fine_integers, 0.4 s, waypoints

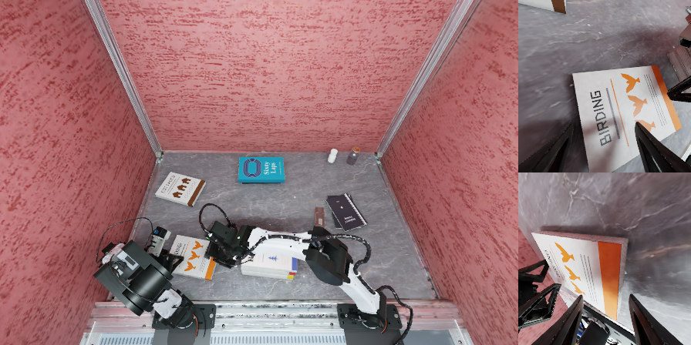R 178 226 39, 3 52 -85, -21 -83 -51, 58. L 189 380 36, 49 -47 -73, -40 -87 30, 81. Camera -139 71 925, 63 -1 -77, 0 -100 1
17765,22615,3855,-25799,2831,419,5774,18921,38009,3586,25565,-4151,8303,8111

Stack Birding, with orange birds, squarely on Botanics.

17934,23154,3034,-25743,2838,399,5700,18994,37798,3179,25571,-4161,8264,8150
